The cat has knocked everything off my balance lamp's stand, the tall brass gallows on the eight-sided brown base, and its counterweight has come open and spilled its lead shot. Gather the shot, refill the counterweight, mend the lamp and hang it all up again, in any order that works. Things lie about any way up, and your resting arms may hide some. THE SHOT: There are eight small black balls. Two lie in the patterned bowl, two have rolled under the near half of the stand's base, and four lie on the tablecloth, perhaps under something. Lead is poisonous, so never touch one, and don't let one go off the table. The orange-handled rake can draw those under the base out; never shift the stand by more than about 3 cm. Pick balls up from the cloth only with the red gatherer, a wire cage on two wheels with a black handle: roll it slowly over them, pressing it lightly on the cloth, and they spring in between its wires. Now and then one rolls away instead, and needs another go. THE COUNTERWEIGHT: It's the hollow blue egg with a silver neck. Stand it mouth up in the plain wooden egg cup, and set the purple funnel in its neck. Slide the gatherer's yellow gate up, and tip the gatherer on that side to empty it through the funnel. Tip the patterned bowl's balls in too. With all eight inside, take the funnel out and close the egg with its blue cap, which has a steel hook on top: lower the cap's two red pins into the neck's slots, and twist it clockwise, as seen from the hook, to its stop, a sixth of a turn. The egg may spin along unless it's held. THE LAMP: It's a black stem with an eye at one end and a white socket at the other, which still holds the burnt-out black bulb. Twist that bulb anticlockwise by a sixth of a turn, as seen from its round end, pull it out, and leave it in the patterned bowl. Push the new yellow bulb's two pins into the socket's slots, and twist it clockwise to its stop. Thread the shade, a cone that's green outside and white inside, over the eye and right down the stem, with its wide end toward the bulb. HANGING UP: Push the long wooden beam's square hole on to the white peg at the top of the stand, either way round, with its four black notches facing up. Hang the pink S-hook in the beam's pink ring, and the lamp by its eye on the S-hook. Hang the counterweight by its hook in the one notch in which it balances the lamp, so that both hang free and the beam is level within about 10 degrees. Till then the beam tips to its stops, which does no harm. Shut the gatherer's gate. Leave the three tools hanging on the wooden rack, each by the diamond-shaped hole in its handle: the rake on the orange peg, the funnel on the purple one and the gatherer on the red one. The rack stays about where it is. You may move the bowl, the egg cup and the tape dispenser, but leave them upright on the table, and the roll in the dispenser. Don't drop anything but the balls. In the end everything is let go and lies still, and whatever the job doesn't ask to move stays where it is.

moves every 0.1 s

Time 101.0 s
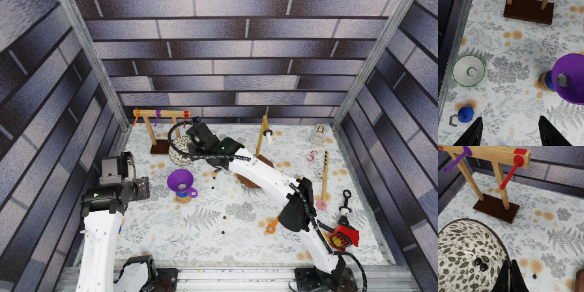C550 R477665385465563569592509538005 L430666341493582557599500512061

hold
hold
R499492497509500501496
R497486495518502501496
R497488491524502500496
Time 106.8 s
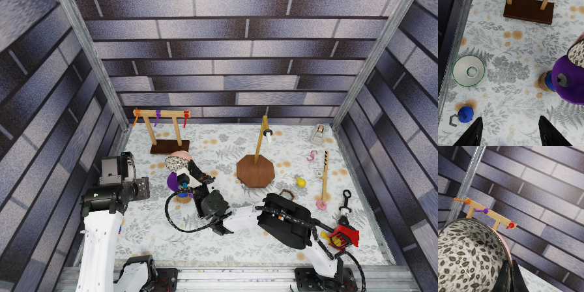C550 R474662365468474591588455518005 L430666341493582557599500512061

R501472499
R513469491495501500496
R525467482491501501496
R544468473488501501496
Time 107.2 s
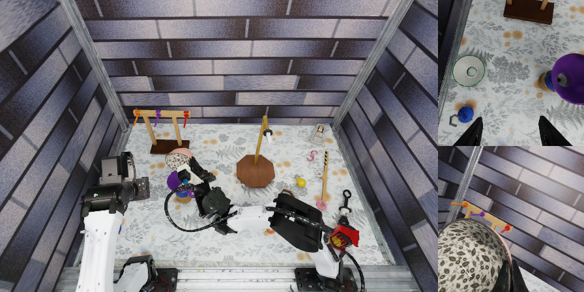C550 R477653361469478593588456519005 L430666341493582557599500512061

R556478470485500500496
R568491479484502497496
R575501487483504496496
R576512495483503495496
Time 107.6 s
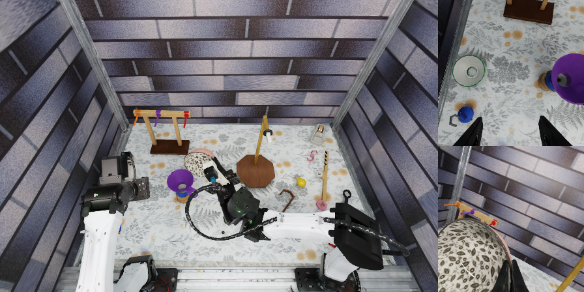C550 R498642352470487595590462523005 L430666341493582557599500512061

R574521499482501494496
R575531507481502493496
R573537508479502494496
R570544508477502495496
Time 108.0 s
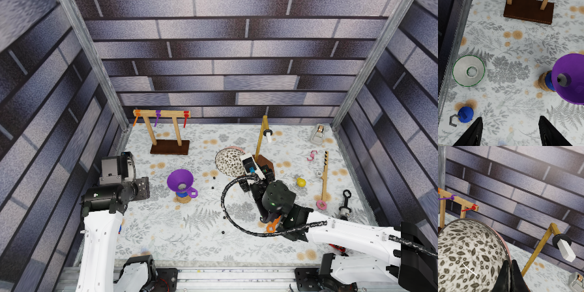C550 R525641354475500597591466523005 L430666341493582557599500512061

R568550508474502497496
R565550507472503500496
R563549506470504503496
R559549504468506507496
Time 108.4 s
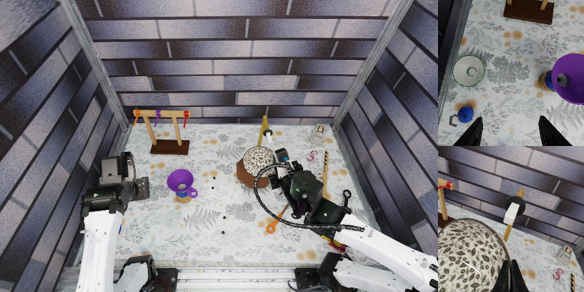C550 R548648358483519597594475522005 L430666341493582557599500512061

R557547504466507511496
R551542508465510517496
R547537511466513521496
R539534519467514524496
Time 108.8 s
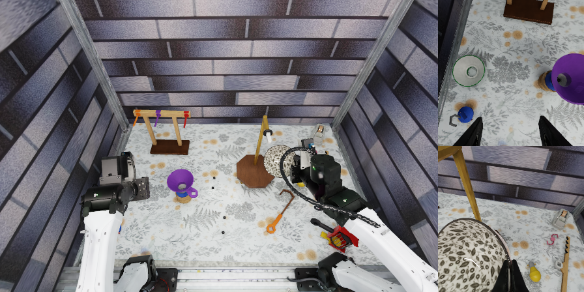C550 R568656363493544590599495511005 L430666341493582557599500512061

R535535526468515525496
R532538536471516525496
R531539542475517525496
R527543547479516523496
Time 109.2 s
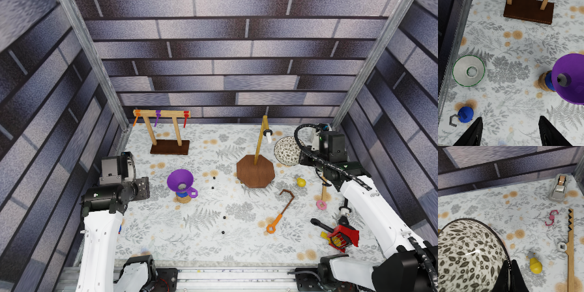C550 R581665377498564577598517489005 L430666341493582557599500512061

R526545550482515521496
R523550549485514517496
R523552548487513515496
R520556544488512513496
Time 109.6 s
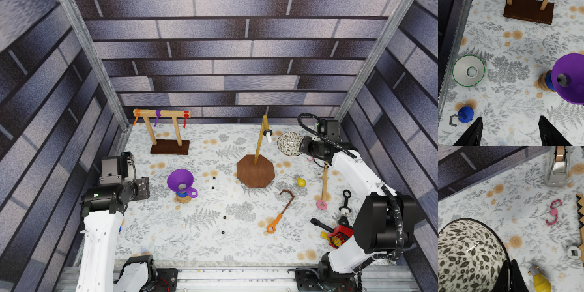C550 R590681394498575566591528470005 L430666341493582557599500512061

R519558543490511511496
R515556538492509509496
R512553533494507507496
R508547519495505505496
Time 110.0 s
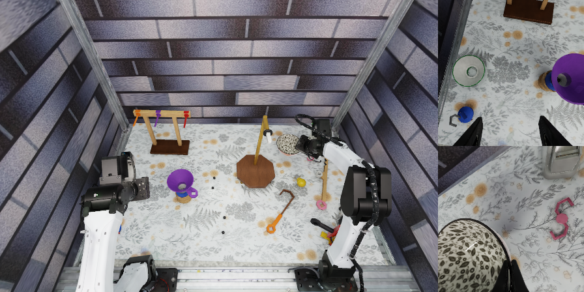C550 R594699406498581559586531460005 L430666341493582557599500512061

R506543508496503504496
R504534499497502503496
R504531494496501503496
R504528491495501503496
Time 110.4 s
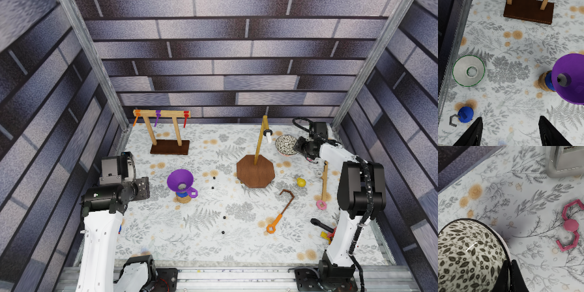C550 R594704409498580560586532460005 L430666341493582557599500512061

R504526490494501503496
R504524489494502502522
R503522489494502502522
R504523488493501502517
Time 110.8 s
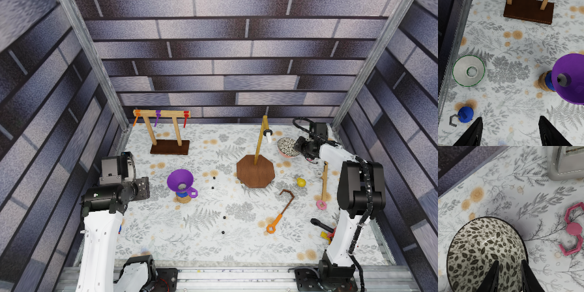C550 R594704410497578562585534460026 L430666341493582557599500512061

R504525485491501501500
R503522486492501501500
R501517488493501500500
R499510491495500500500
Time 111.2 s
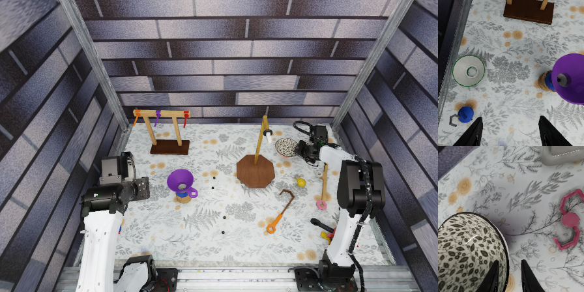C550 R595709407497582558584533457026 L430666341493582557599500512061

R499504496
hold
hold
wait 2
R499490492
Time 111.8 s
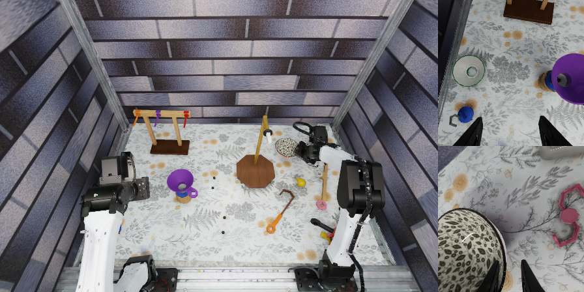C550 R595710406497583556584533457026 L430666341493582557599500512061

R499481483499499500500
R500474476498496498500
R500465474499493497500
R499464475500483490500
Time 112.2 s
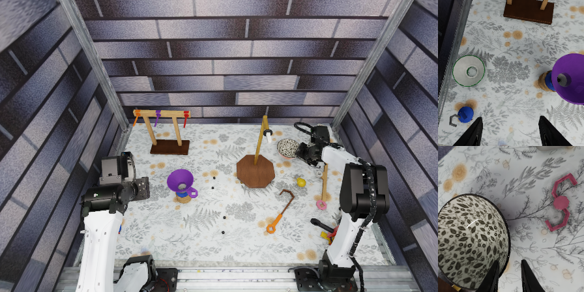C550 R595706401496585553586530459026 L430666341493582557599500512061

R498470474499475485500
R493479471498469480500
R489483469497467477500
R483485468498466476500
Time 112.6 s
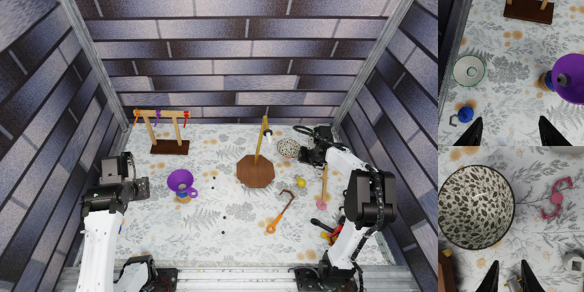C550 R593703392496588548597514482026 L430666341493582557599500512061

R478484469499465475500
R474486469499465475495
R475488470499466474495
R476491470499466474495
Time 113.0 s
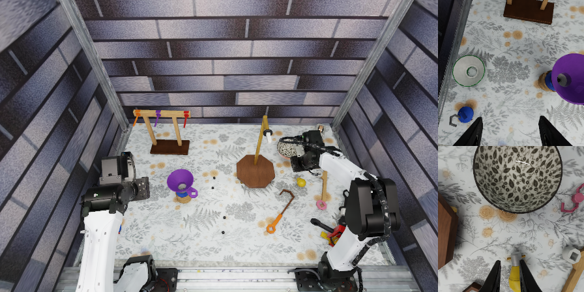C550 R584702383500590543598492518022 L430666341493582557599500512061

R477493470499467474500
R479494470499467474500
R479495471499468474500
R480496471499468475495
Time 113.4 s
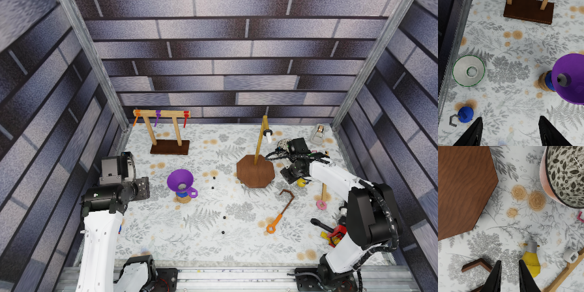C550 R574704373506592539582473550019 L430666341493582557599500512061

R481497472499468475495
R483498473499468475500
R483498475499469475500
R484501476498469474500
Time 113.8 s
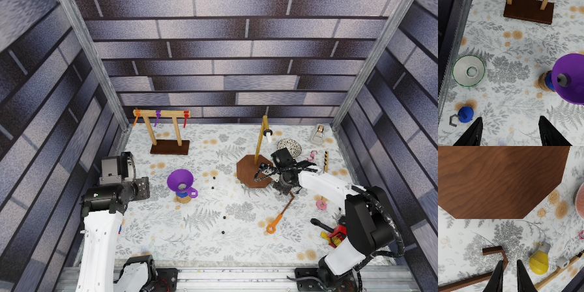C550 R566707364514591538553461575016 L430666341493582557599500512061

R485504476497469474500
R486505477497469474495
R487506477496469473495
R487507479496469473500
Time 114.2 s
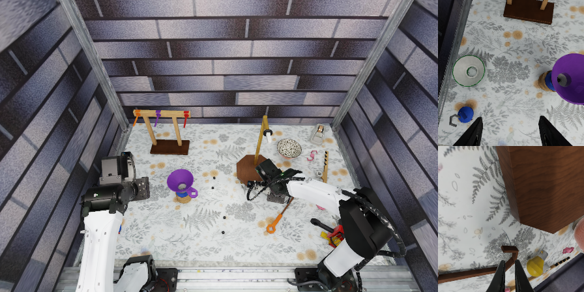C550 R558709357521589541515456588012 L430666341493582557599500512061

R487509479495469472500
R486508481495470472500
R484506484495470472500
R485507485495472474500
